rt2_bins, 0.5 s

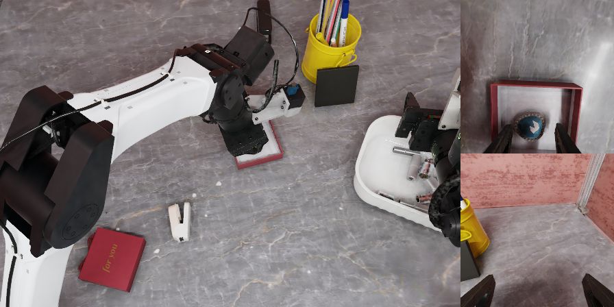R 391 -323 101, 95 -13 -28, -13 -99 2, 94. L 363 -9 26, 10 -28 -95, -94 -33 0, 46. Camera -7 10 710, 45 2 -90, 1 -100 -2

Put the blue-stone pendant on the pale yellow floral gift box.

0 128 128 128 128 128 128 0 128 128 122 128 128 128 131
